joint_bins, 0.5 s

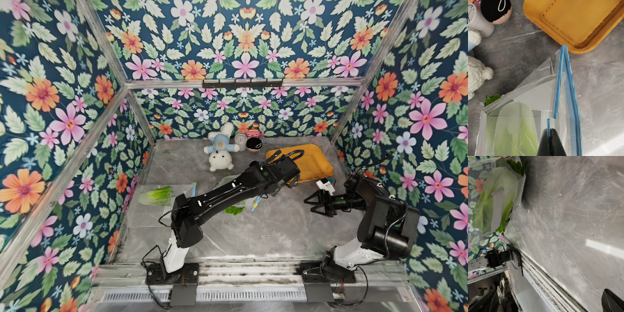R joints -26 90 54 -77 -54 -29, 224 -262 137, 12 83 -55, -6 -54 -84, 84. L joints -62 114 117 -67 -26 -16, 289 -73 236, 59 -11 -80, -54 -79 -29, 1. Camera -124 52 890, 64 1 -77, 0 -100 -1

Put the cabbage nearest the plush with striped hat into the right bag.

128 128 128 128 128 128 221 115 158 126 141 96 108 0
